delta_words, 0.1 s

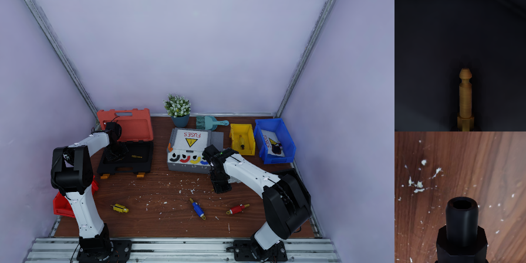R 88 801 340, 0 100 0, 24 0 -97, 26. L -420 856 538, -11 98 18, 85 0 53, 10. Camera 877, -1 77 64, 100 1 0

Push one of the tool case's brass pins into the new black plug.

R left 5 up 12 near 11 tipaway 3 ccw 6 tipleft 1 close 11 L right 6 up 39 near 8 tipaway 0 close 10
